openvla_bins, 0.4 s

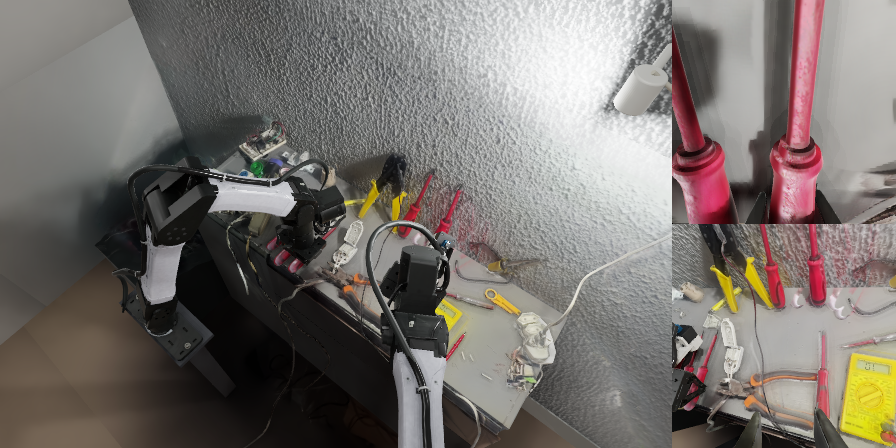R 140 95 847, 14 -24 96, 86 51 -1, 29. L -81 84 1098, -1 56 83, 78 52 -34, 24. Camera 986, 0 -54 -84

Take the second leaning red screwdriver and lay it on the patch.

128 128 128 128 128 128 84 128 127 127 128 128 128 101
